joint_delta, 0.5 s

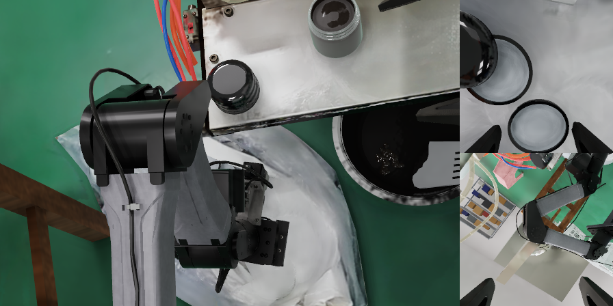R joints -4 63 55 -58 -64 75, 224 -91 554, 24 89 -39, -80 -5 -60, 89. L joints -16 163 46 41 4 8, 252 147 26, 20 -13 -97, -44 -90 3, 75. Camera 18 -5 1013, 36 15 -92, -24 -94 -25

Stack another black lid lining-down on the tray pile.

R500500500500500500501 L498508508503499499494
